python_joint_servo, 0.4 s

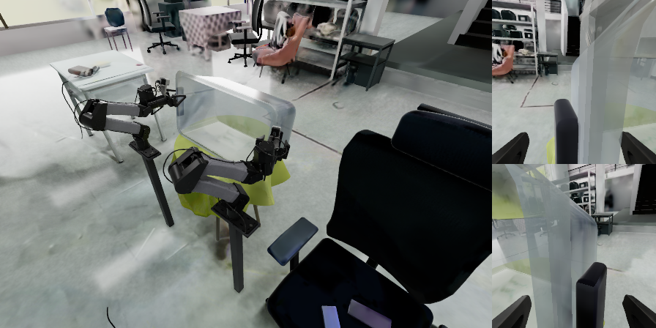R joints -22 43 11 36 -48 8, 283 -325 227, 90 44 5, 44 -89 -10, 91. L joints 10 36 9 32 24 -5, 289 339 230, 97 -23 6, -23 -97 6, 91. Camera -433 -795 820, 57 50 -65, 66 -75 0
right.servo_j([-0.384, 0.752, 0.186, 0.632, -0.834, 0.136])
right.gripper.move(0.091)
left.servo_j([0.179, 0.634, 0.166, 0.551, 0.414, -0.093])
left.gripper.move(0.091)

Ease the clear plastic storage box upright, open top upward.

right.servo_j([-0.384, 0.752, 0.188, 0.637, -0.834, 0.135])
right.gripper.move(0.092)
left.servo_j([0.179, 0.632, 0.158, 0.559, 0.414, -0.092])
left.gripper.move(0.092)
